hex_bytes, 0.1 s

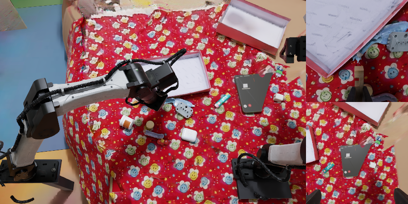R 436 585 434, 0 89 46, 100 -1 1, 94. L 14 788 378, 19 95 25, 82 -2 -57, 9. Camera 894, 1 90 43, 100 -1 0

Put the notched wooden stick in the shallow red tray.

8008008008008008000009137DA89979F8BB9A7F46
